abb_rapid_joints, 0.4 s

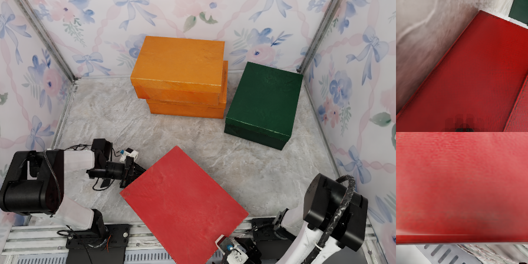R joints 143 88 40 -57 43 107, -70 -110 59, 55 45 -71, 66 -75 3, 93. L joints 0 91 29 -29 66 -21, 191 149 61, -1 -92 -40, 37 -38 85, 3. Camera -130 -29 858, 53 -1 -85, -4 -100 -1
T_ROB_R: MoveAbsJ [143.3,88.1,40.4,-56.5,43.5,107.1], vmax, fine, tool0;
T_ROB_R: g_MoveTo 93.1;
T_ROB_L: MoveAbsJ [0.0,90.6,29.3,-29.3,66.0,-20.9], vmax, fine, tool0;
T_ROB_L: g_MoveTo 3.4;

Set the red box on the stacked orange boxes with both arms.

T_ROB_R: MoveAbsJ [138.2,87.1,36.5,-48.6,51.2,99.9], vmax, fine, tool0;
T_ROB_R: g_MoveTo 94.0;
T_ROB_L: MoveAbsJ [-3.7,89.6,23.9,-19.8,67.4,-29.3], vmax, fine, tool0;
T_ROB_L: g_MoveTo 2.4;
